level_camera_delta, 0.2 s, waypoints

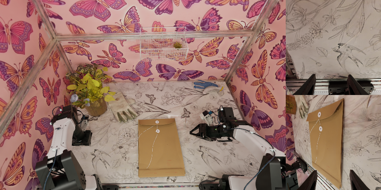R 263 785 366, -68 70 22, 73 69 4, 55. L -318 780 315, 0 100 -1, 100 0 -2, 56. Camera 904, -2 78 63, 100 2 0

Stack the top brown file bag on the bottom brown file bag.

R519491498498502489501 L500500500500500500501
